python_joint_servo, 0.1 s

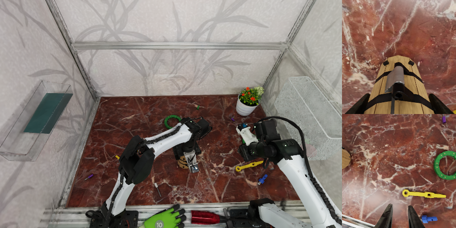R joints 7 59 58 -63 -4 -11, 234 -260 183, 43 14 -89, 34 -94 2, 21. L joints -51 123 105 -73 0 114, 256 -18 82, -1 0 -100, -26 97 1, 78. Camera -124 66 885, 63 -1 -78, -1 -100 1
right.servo_j([0.125, 1.030, 1.020, -1.100, -0.074, -0.187])
right.gripper.move(0.021)
left.servo_j([-0.890, 2.146, 1.835, -1.278, 0.004, 1.993])
left.gripper.move(0.078)

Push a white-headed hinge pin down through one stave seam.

right.gripper.move(0.020)
left.servo_j([-0.890, 2.148, 1.835, -1.278, 0.004, 1.992])
left.gripper.move(0.072)
